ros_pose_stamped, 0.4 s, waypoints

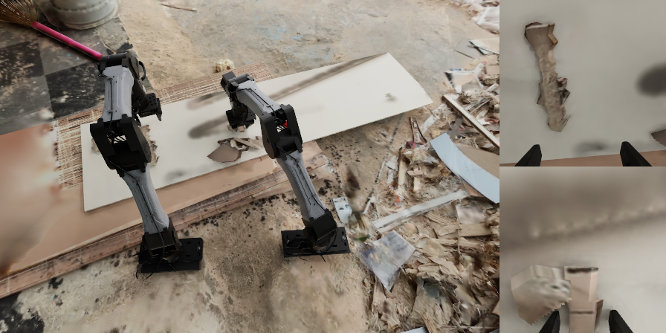R 464 -14 13, 6 2 -100, 24 -97 -1, 42. L 420 302 145, 3 0 -100, 24 -97 0, 67. Camera -180 -20 891, 47 -2 -88, -6 -100 -1
right_pose: {position: {x: 0.4645, y: -0.0138, z: 0.0130}, orientation: {x: -0.992, y: -0.122, z: -0.032, w: 0.007}}
right_gripper: {position: 0.0419}
left_pose: {position: {x: 0.4199, y: 0.3017, z: 0.1449}, orientation: {x: -0.992, y: -0.123, z: -0.013, w: 0.001}}
left_gripper: {position: 0.0672}

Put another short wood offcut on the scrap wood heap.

right_pose: {position: {x: 0.4645, y: -0.0138, z: 0.0130}, orientation: {x: -0.992, y: -0.123, z: -0.031, w: 0.004}}
right_gripper: {position: 0.0259}
left_pose: {position: {x: 0.4197, y: 0.3022, z: 0.1456}, orientation: {x: -0.992, y: -0.125, z: -0.018, w: 0.003}}
left_gripper: {position: 0.0671}
